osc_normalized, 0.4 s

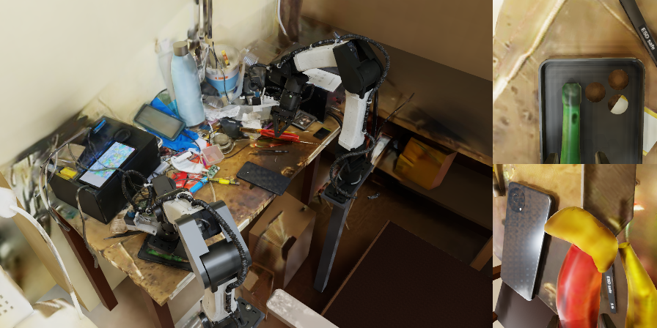R 256 -286 84, -1 52 -86, 37 -79 -48, 26. L 277 233 48, 33 11 -94, 35 -94 1, 25. Camera -270 593 1040, 40 -54 -74, -80 -60 0

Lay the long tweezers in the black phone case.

[0.071, -0.153, 0.438, -0.491, -0.237, -0.150, 1.00, 0.488, -0.169, 0.198, 0.064, -0.093, 0.631, 0.50]
